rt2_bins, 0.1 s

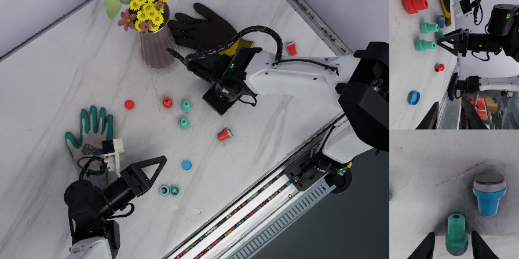R 284 -195 19, 11 1 -99, 16 -99 1, 48. L 234 32 97, 2 -98 -19, -8 -19 98, 36. Camera 151 -5 773, 14 -11 -98, -61 -79 0

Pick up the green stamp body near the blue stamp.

0 128 128 128 128 128 128 221 128 128 128 128 127 128 158
